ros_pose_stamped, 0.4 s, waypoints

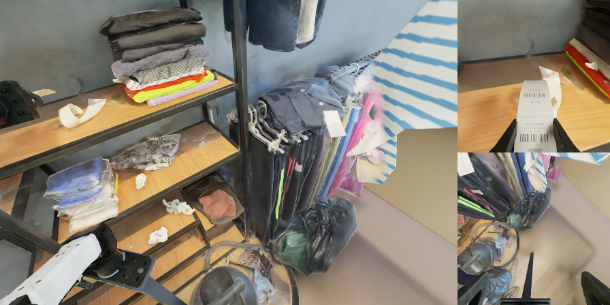R 274 -445 595, 46 0 -89, -1 -100 -1, 94. L 167 503 693, 81 48 -32, 52 -85 4, 34. Camera -85 9 840, 70 21 -68, 21 -97 -9
right_pose: {position: {x: 0.2738, y: -0.4450, z: 0.5945}, orientation: {x: -0.972, y: 0.008, z: -0.236, w: 0.002}}
right_gripper: {position: 0.0940}
left_pose: {position: {x: 0.1668, y: 0.5033, z: 0.6931}, orientation: {x: -0.779, y: -0.231, z: -0.565, w: 0.143}}
left_gripper: {position: 0.0343}

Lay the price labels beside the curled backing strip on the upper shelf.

right_pose: {position: {x: 0.2738, y: -0.4450, z: 0.5945}, orientation: {x: -0.972, y: 0.007, z: -0.236, w: 0.003}}
left_pose: {position: {x: 0.1639, y: 0.5689, z: 0.6606}, orientation: {x: -0.771, y: -0.221, z: -0.568, w: 0.182}}
left_gripper: {position: 0.0284}
